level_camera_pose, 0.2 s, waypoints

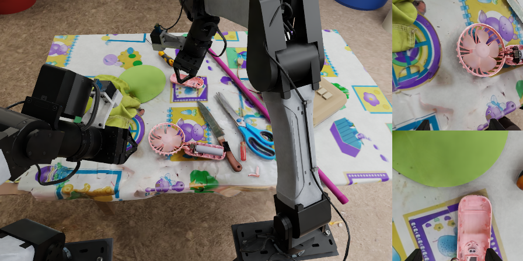R -7 493 545, -27 96 7, 29 1 96, 59. L -131 458 274, 35 83 44, 93 -26 -26, 55. Camera 556, 5 82 57, 100 -6 0
R498623386473596507529501596059 L467614318535583544593474474055

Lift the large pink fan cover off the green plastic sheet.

R497623395466594510530500595060 L473612317545577546588472462056
